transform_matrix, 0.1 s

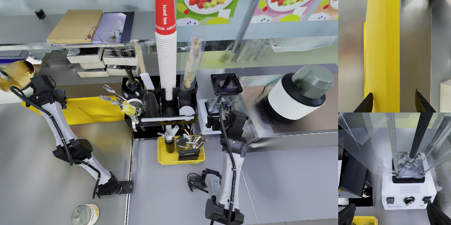R 278 -322 318, 83 -2 -56, -2 -100 1, 92. L 425 529 342, 51 44 -74, 82 2 58, 53. Camera -85 -48 974, 53 -3 -85, -6 -100 -1
right matrix: 0.564 -0.021 0.826 0.278 -0.006 -1.000 -0.022 -0.322 0.826 0.008 -0.564 0.318; gripper: 0.092
left matrix: -0.268 0.816 0.512 0.425 0.897 0.017 0.442 0.529 0.352 0.577 -0.737 0.342; gripper: 0.053

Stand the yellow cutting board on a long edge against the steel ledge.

right matrix: 0.563 -0.022 0.826 0.278 -0.008 -1.000 -0.022 -0.322 0.827 0.006 -0.563 0.318
left matrix: -0.276 0.788 0.550 0.461 0.910 0.029 0.415 0.525 0.311 0.614 -0.725 0.323; gripper: 0.058
